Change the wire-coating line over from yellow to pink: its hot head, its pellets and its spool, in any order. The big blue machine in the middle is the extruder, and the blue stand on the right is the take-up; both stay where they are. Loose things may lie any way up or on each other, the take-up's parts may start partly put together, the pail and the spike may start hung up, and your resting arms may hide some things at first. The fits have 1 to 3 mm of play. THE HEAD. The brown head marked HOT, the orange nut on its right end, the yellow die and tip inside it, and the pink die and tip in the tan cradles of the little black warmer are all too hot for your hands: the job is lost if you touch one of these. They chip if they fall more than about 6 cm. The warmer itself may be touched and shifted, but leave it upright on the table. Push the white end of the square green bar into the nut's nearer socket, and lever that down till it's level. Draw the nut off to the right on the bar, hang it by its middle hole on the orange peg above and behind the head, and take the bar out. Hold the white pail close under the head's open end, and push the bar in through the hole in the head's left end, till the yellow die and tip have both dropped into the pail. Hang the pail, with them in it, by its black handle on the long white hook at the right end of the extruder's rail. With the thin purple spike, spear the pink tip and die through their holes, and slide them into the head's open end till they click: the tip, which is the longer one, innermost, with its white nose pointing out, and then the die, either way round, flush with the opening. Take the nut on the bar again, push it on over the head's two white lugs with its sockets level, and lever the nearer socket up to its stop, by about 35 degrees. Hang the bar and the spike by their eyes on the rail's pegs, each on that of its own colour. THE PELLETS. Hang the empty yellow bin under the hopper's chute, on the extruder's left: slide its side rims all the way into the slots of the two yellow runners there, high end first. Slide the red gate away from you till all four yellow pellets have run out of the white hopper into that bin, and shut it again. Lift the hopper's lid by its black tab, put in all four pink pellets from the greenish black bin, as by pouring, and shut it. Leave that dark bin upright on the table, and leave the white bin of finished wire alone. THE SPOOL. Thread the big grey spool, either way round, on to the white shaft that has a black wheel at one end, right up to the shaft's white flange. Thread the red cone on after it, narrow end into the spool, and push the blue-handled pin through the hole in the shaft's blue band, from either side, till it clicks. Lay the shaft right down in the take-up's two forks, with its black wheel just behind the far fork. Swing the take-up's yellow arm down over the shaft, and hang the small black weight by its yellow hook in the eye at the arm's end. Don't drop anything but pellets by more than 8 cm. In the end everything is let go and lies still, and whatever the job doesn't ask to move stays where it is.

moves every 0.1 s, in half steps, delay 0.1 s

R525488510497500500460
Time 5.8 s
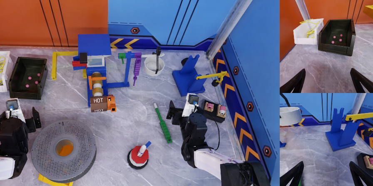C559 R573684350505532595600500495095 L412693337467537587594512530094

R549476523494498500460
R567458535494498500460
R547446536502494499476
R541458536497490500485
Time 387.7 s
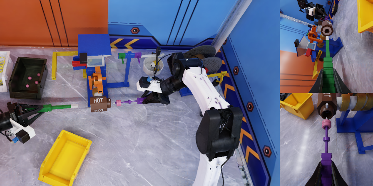C559 R530679346432572488486503599020 L439678333586513549505594465020

R501496504
R500496503
R494496502
R487498500
R482498500
R483498502
R484496503
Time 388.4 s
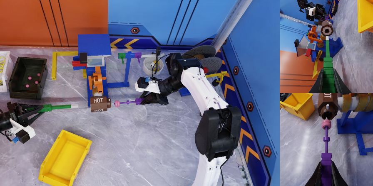C559 R527679345432572487485504599020 L439678333586513549505594465020

R485494505
R485494505
R490494504
R494494505
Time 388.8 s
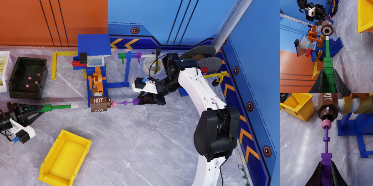C559 R525679345432572487485504599020 L439678333586513549505594465020

R500494506
R500494506
R500494506
R500494506
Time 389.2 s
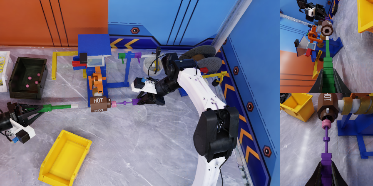C559 R525679345432572487486504599020 L439678333586513549505594465020

R501496504
R501498504
hold
hold
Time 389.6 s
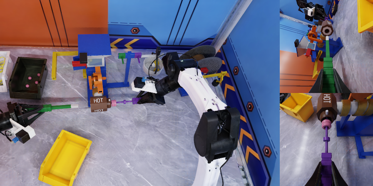C559 R525678346432572489486502599020 L439678333586513549505594465020

hold
R497502500
R494502500
R492500499
R490500498
R487500498
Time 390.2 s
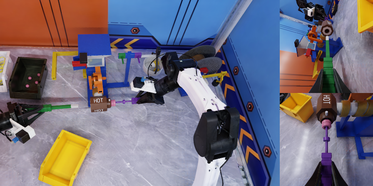C559 R524678346432572489486502599020 L439678333586513549505594465020

R486500499
R489500499
R487502498
R486502499
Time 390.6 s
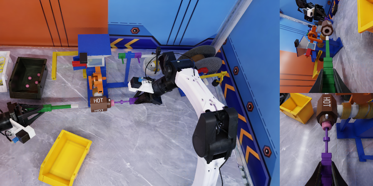C559 R522678345432572489486502599020 L439678333586513549505594465020

R486500499
R486498499500500497490
R486498499500500494490
R487496500
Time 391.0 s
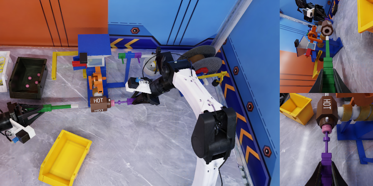C559 R520679345432572488486503599020 L439678333586513549505594465020

R484496500503500495490
R484494500503500495490
R489494502503500495490
R489494502503500495490
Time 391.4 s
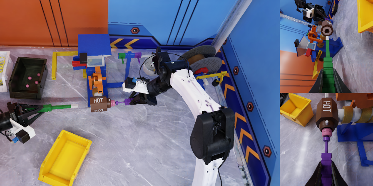C559 R517679344432573488486503599020 L439678333586513549505594465020

R489496502
R486496502
R483496502
R486496502
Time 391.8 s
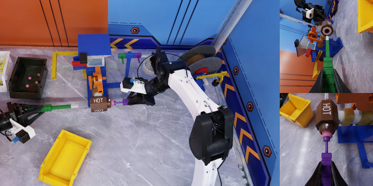C559 R515679344433573488487504599020 L439678333586513549505594465020

R486498502503498497490
R480500501
R477500501
R477500501
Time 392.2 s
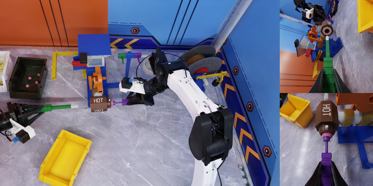C559 R515678344433573488488505599020 L439678333586513549505594465020

R479500500
R483500502
R490500504
R493500504
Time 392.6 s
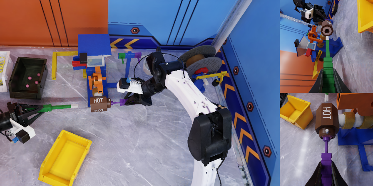C559 R513678344433573488487504599020 L439678333586513549505594465020

R493500504
R493500504
R494500502
R494502502
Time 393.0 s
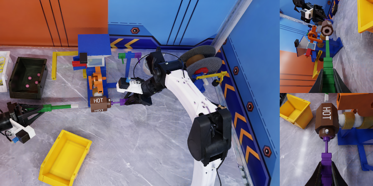C559 R513678344434574489486503599020 L439678333586513549505594465020

R494502500
R494504500
R496504501
R494504500
R496504501
R496504501
R496504501
